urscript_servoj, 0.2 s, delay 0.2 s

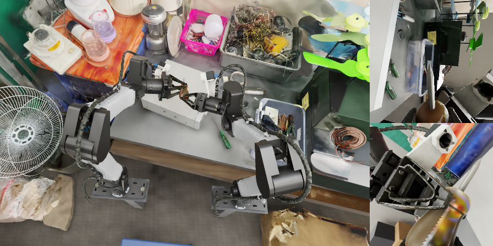R joints 17 82 38 27 -52 36, 313 8 210, 33 93 -19, 56 -35 -75, 40. L joints -9 91 56 0 62 -57, 355 23 213, 24 -93 -27, 5 -26 96, 31. Camera -156 -18 884, 47 3 -88, 9 -100 2
servoj([0.3040, 1.4282, 0.6621, 0.4652, -0.9034, 0.6337]) # right
rq_move(146) # right
servoj([-0.1611, 1.5849, 0.9700, 0.0040, 1.0839, -0.9999]) # left
rq_move(171) # left

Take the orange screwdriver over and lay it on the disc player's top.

servoj([0.3001, 1.4279, 0.6630, 0.4606, -0.9029, 0.6300]) # right
rq_move(175) # right
servoj([-0.1648, 1.5809, 0.9706, 0.0164, 1.0607, -1.0094]) # left
rq_move(198) # left
